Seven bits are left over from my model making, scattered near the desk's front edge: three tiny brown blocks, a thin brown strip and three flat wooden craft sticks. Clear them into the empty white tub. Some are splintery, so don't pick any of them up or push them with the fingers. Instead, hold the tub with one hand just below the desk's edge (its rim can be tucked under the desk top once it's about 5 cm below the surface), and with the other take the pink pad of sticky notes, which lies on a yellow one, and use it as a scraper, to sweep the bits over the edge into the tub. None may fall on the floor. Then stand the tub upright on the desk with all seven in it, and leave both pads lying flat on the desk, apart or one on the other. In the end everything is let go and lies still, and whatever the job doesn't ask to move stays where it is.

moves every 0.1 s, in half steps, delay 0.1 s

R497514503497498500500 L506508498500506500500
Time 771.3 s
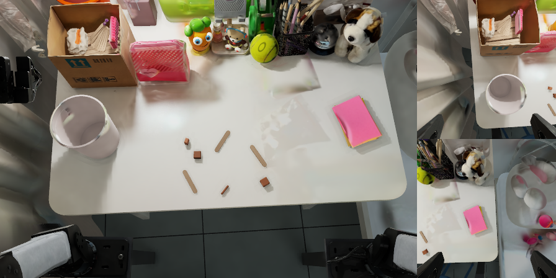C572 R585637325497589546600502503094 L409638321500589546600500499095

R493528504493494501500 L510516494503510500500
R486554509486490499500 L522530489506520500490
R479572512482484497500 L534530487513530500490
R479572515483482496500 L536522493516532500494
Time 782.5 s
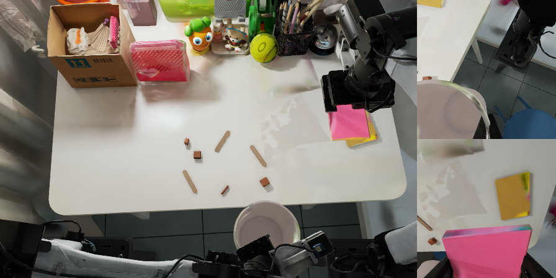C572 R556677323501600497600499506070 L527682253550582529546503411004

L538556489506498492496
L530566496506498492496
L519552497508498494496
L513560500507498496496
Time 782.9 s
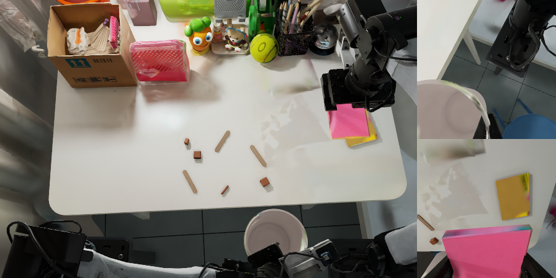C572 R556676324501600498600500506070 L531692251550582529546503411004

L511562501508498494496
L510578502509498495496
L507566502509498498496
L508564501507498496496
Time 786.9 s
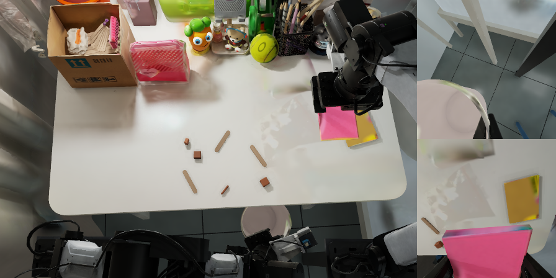C572 R550679324500600500600500505070 L530735264546578542546520413005

R427548535520522502500 L493488498
R427554538521524500500 L500484497
R428558539520526499500 L503482497
R453544534516522497500 L505482496
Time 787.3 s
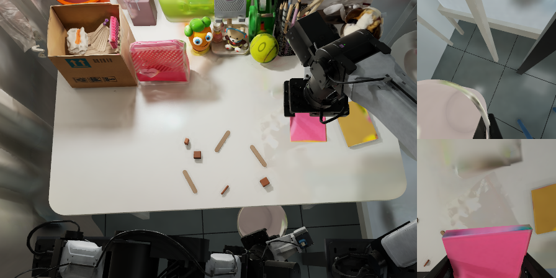C572 R538685325498600508600502499070 L528736264544579542545521413005

R453544537517522499500 L505482496
R450546537519524497500 L506480498498500494500
R440556535519522497500 L509480495498500494500
R448572531516520497500 L507486496
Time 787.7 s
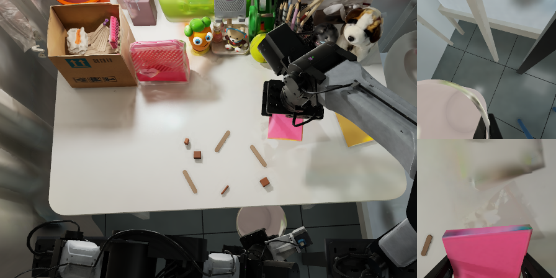C572 R528691328498599515600503492070 L528734264545579542546521413005

R463580534515518496500 L503496497
R484582531512516495500
R494580531510512497500 L500504497
R501558526509508498500 L500504497
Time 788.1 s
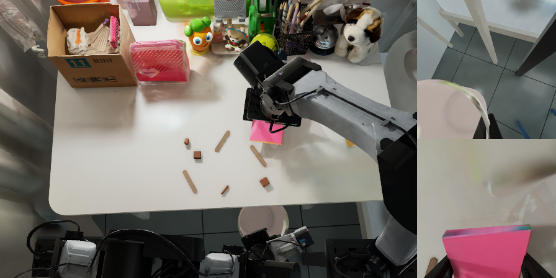C572 R522703330500598519599503486070 L529733264546578542546520413005

R501538523509506498500 L500504497
R502520514509504498500 L500504497
R504512505507504496500 L500504497
R504510489507504496500
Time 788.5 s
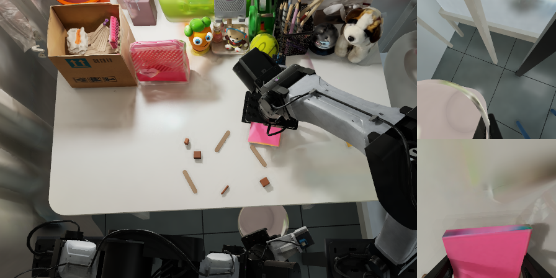C572 R522707330500598520599503485070 L529733264546578542546520413005

R501506473505504496500
R499508459
R501508452
R503510448
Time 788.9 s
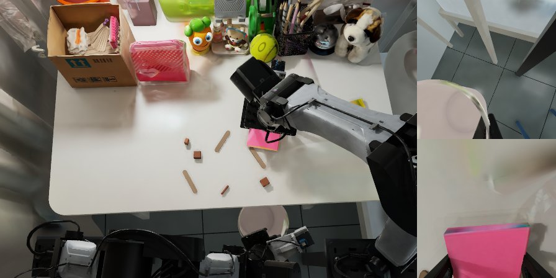C572 R521707327500597523599504484070 L529733264546578542546520413005

R504508449
R504508449
R506508451
R506506451
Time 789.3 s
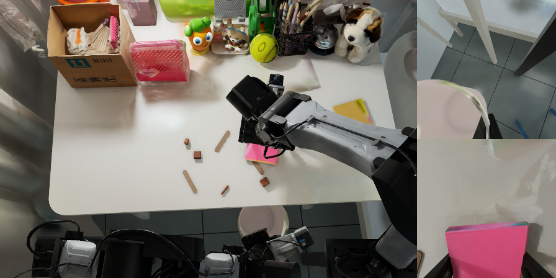C572 R520708319500597523599504485070 L529733264546578542546519413005

R507506452
R504506452500500497500
R503504453502498496500
R503504453502494496500
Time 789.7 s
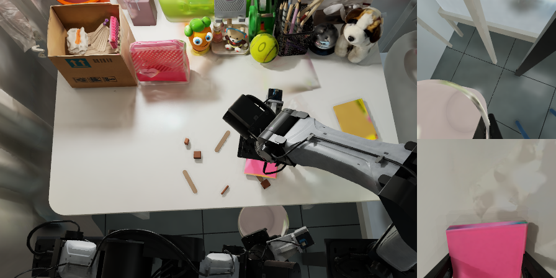C572 R519709311499597523599504486070 L529733264546578542546519413005

R503504453502492496500
R504506455502492496500
R504506455502492496500
R502504456502492496500
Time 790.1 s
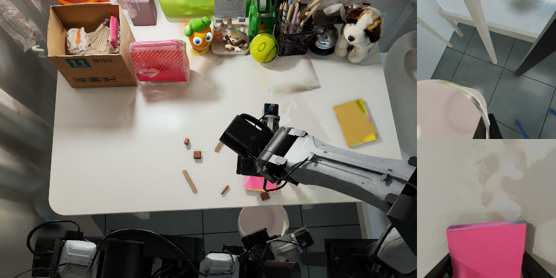C572 R518709303498597522600503492070 L529733264546578542546519413005

R505504456500492497500
R507504455500494497500
R510504455
R509504458
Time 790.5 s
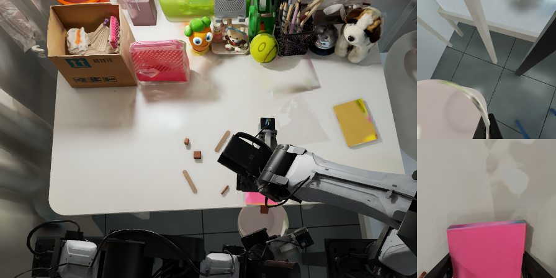C572 R517710296498597522600503498070 L529733264546578542546519413005

R510504463
R511496475499504498500
R511488485
R500462487489502496500
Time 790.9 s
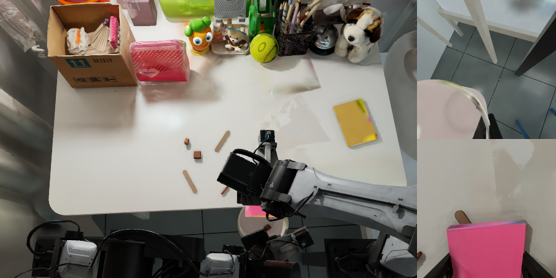C572 R517710290497598522600504499070 L529733264546578542546519413005

R486438486483500496500
R481438490486498499500
R473442483489498496500
R474450469489496491500
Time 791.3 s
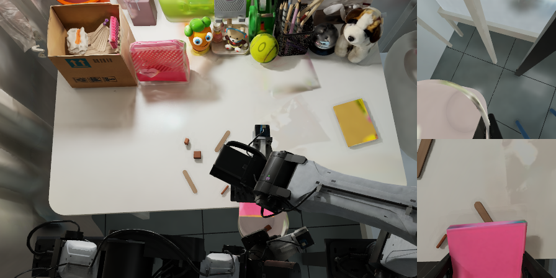C572 R513701289495598517600505499070 L529733264546578542546519413005

R459442464491494489500
R471462475492496491500
R481472477491498486500
R489478478493500485500
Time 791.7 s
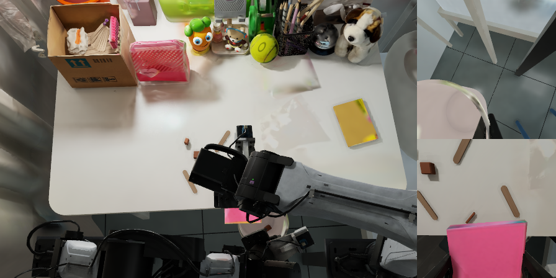C572 R506692285494599514600506503070 L529733264546578542546519413005

R478472480494500487500
R476472481495500491500
R486478486495500488500
R494488490497500490500
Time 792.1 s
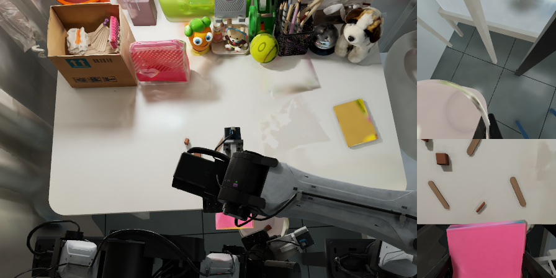C572 R501687282496599511600504505070 L529733264546578542546519413005

R498494491497500490500
R498496494497500490500
R493494495498500491500
R491494495499500493500
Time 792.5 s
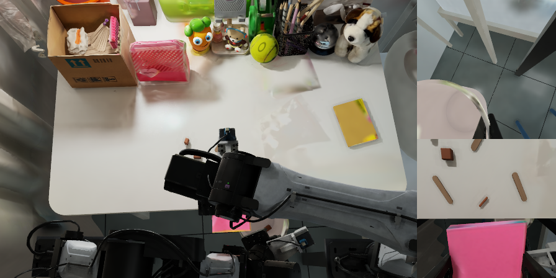C572 R499685280498599510600502506070 L529733264546578542546519413005

R492494494499500493500
R492494494499500493500
R495498497499502493500
R500502500499502493500
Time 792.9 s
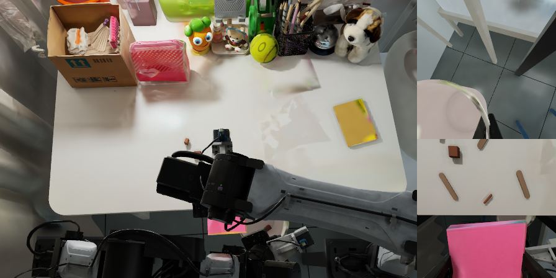C572 R497683279498599510600502506070 L529733264546578542546519413005

R503506503499502493500
R503506503499502493500
R500506503
R500504503
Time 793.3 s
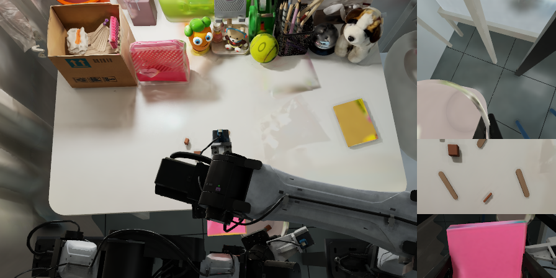C572 R497683279499600509600501506070 L529733264546578542546519413005

R500504503
R503502503
hold
hold
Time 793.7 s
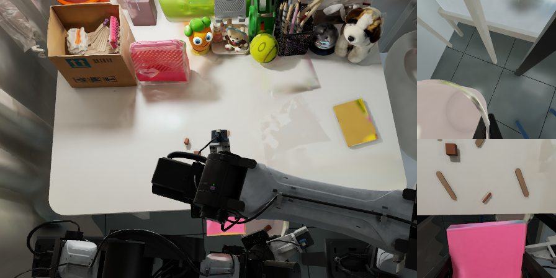C572 R497683279501600509600499506070 L529733264546578542546519413005

hold
R507506520506502500500
R514512538510502502500
R521520563515502503500
R531524584521502503500
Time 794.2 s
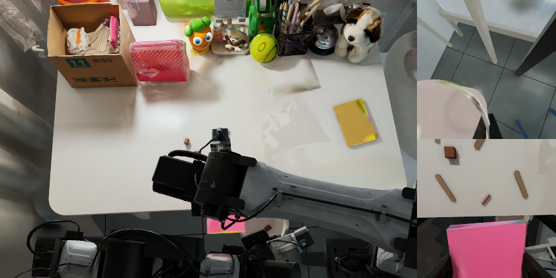C572 R498684281502600510600498504070 L529733264546578542546519413005

R530520595526500507500
R518506571523498509500
R514500572525496511500
R513502578527496511500
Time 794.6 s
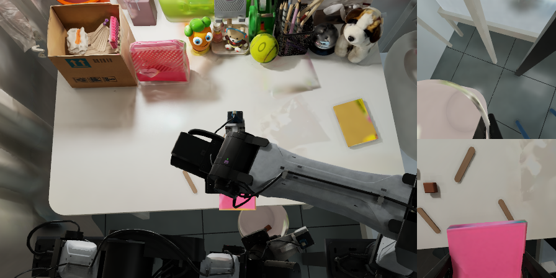C572 R503690292504599517600496500070 L529733264546578542546519413005

R523508590529498510500
R519504578525498508500
R516502578526496507500
R514502582528496508500
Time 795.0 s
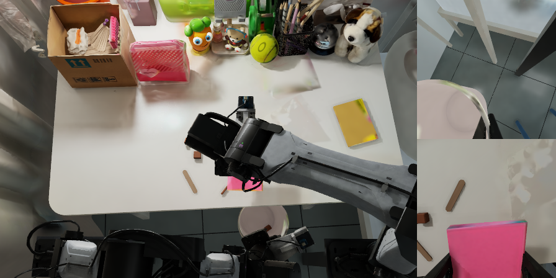C572 R508693303503597525600497497070 L529733264546578542546519413005

R522508591531498508500
R519502578526498507500
R515510577526496507500
R509518576528496508500
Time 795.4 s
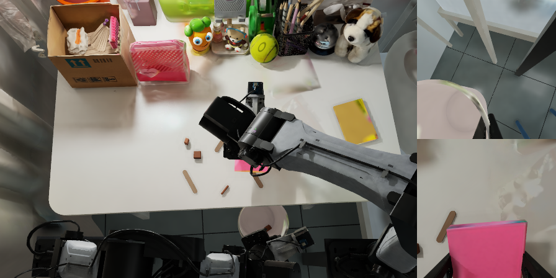C572 R512697313503595533600499495070 L529733264546578542546519413005

R509522563524496506500
R506538550519498505500
R495552538515496503500
R495556525511496501500
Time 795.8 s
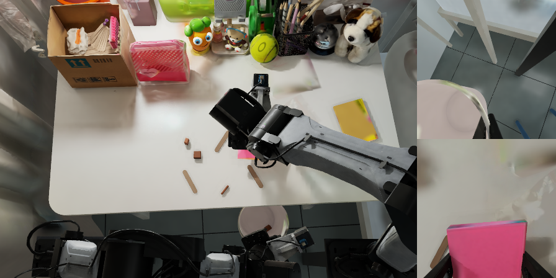C572 R514701320500592539600502495070 L529733264546578542546519413005

R497546521508496501500
R496518517511496504500
R496504511511498504500
R500502494510498502500
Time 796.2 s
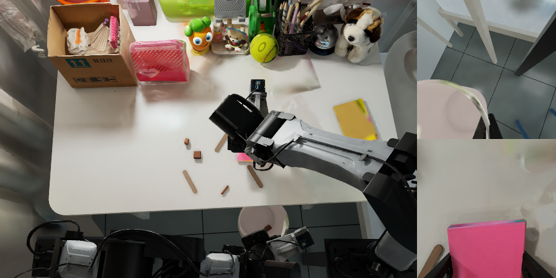C572 R513707321500592540600501497070 L529733264546578542546519413005

R502500480508498504500
R504500465507500502500
R506502451
R506502445
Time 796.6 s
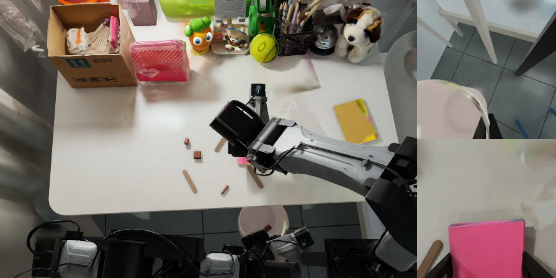C572 R513708318500591542600501498070 L529733264546578542546519413005

R509502445
R512500448
R512500448
R513498450
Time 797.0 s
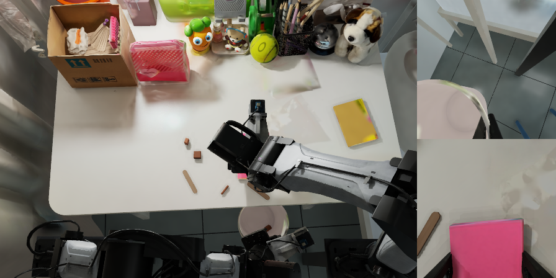C572 R513709310500591542600501498070 L529733264546578542546519413005

R513498450
R513498450
R513498450
R514498452
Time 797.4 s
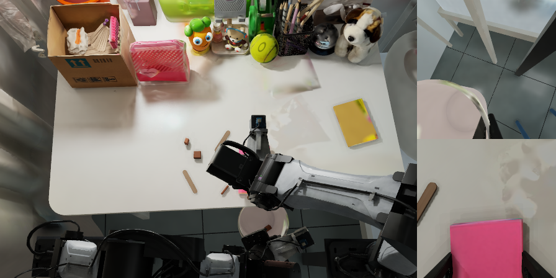C572 R514709302500591542600501499070 L529733264546578542546519413005

R514498452504504502500
R514498454504504502500
R515498456504504502500
R516494469
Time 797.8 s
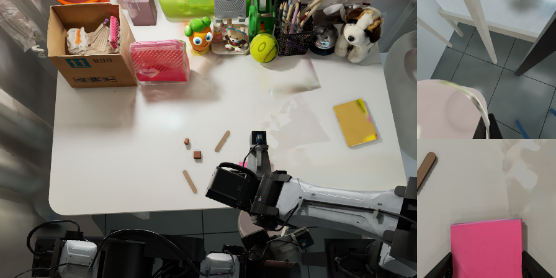C572 R513710294499591542600502499070 L529733264546578542546519413005

R515488480501504502500
R504460486491504502500
R493432488481500503500
R455406475471496503500
